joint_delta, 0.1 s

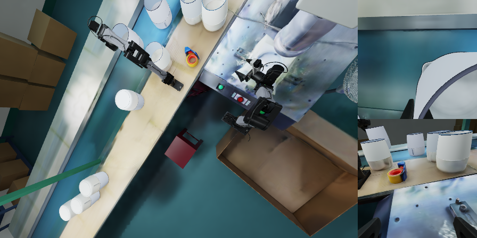R joints 7 96 39 25 -72 -25, 315 -104 130, 14 98 -15, 98 -16 -11, 92. L joints 89 103 107 -63 -5 0, -7 756 226, -8 50 -86, 100 2 -9, 9. Camera -38 -136 982, -19 21 -96, 54 -79 -28

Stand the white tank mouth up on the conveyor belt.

L519513434551505495491
